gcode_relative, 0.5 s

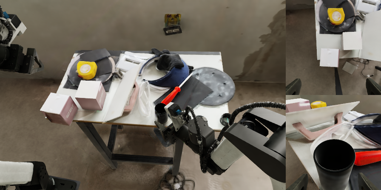R 302 0 44, 62 74 -26, 77 -64 1, 73. L 270 399 314, 47 0 -88, 0 -100 0, 94. Camera -58 -43 710, 55 17 -82, 18 -98 -9

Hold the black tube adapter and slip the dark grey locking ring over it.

T1 G91 G1 X7.7 Y8.7 Z-5.6 A0.0 B0.0 C0.0 S72.7
